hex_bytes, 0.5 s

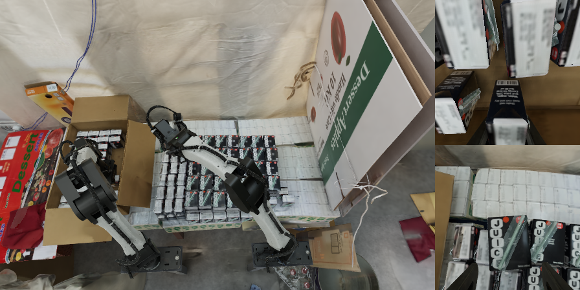R -140 852 488, -5 82 56, 99 -2 12, 64. L -432 959 374, 3 100 5, -5 -5 100, 32. Camera 967, 0 87 49, 100 0 0

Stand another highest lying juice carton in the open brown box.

8118017FB7FB80F80254C8048008027FC7FA800B88
